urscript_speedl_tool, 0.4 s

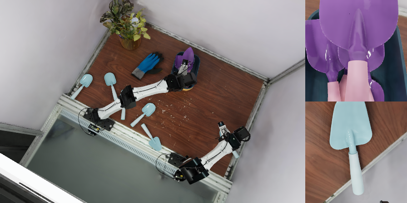R 448 1347 71, 28 96 0, 89 -27 36, 46. L 194 1317 485, 28 69 67, 95 -12 -27, 23. Camera 1482, 0 97 23, 100 0 0

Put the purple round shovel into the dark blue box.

speedl(in_tool([-0.036, 0.002, 0.010, -0.02, -0.04, -0.06]), a=5) # right
rq_move(126) # right
speedl(in_tool([0.000, -0.001, 0.001, 0.00, 0.00, 0.00]), a=5) # left
rq_move(212) # left
